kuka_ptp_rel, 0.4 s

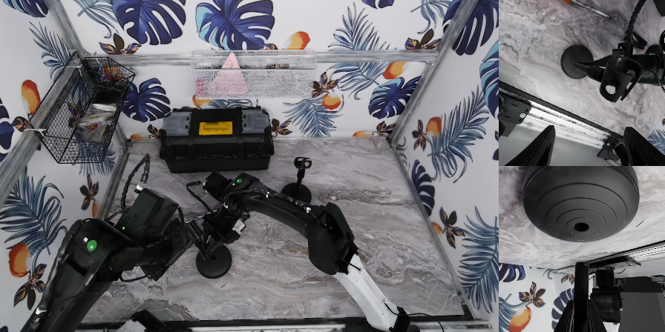R joints 52 139 127 -67 -42 105, 222 168 105, -45 52 -73, -75 -66 0, 14. L joints -34 55 78 -87 -1 -74, 149 207 271, 37 -23 -90, 57 -71 41, 66. Camera -118 54 883, 64 -1 -77, -2 -100 0

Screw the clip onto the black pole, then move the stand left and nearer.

R: PTP_REL {A1 0.10, A2 -0.29, A3 -0.59, A4 0.65, A5 0.18, A6 0.03}
R: GRIP(0.0)
L: GRIP(66.0)
